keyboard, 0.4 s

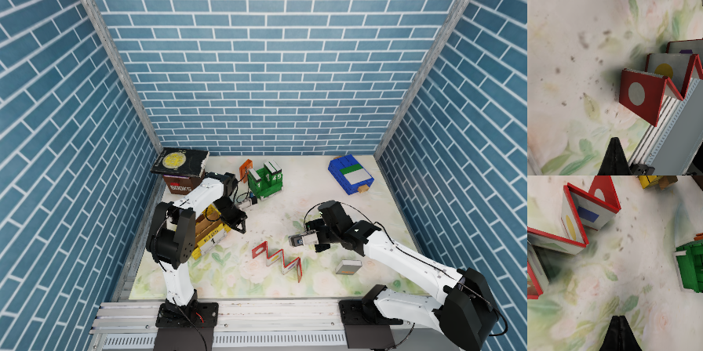R 146 757 354, -55 78 30, -21 -48 85, 1. L -72 790 391, 44 84 -31, 57 -53 -63, 0. Camera 895, 1 76 65, 100 -1 0

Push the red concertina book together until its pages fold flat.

R> d23 f37 s75 k4 q19 l5 x1 L> d6 f13 s12 k3
